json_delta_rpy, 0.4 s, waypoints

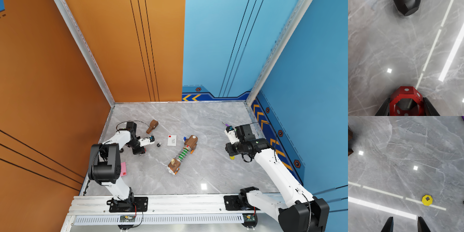R 248 -254 141, 41 11 -91, 26 -97 0, 30. L 308 268 20, 9 -24 -97, -95 -32 -1, 38. Camera -113 53 892, 63 0 -78, -1 -100 -2

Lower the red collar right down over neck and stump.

{"right": {"position": {"x": -0.2, "y": 0.0, "z": -0.1}, "grip": 0.33}, "left": {"position": {"x": -70.5, "y": -79.2, "z": 100.1}, "rotation": {"roll": 0.8, "pitch": 8.6, "yaw": -9.3}, "grip": 0.00}}
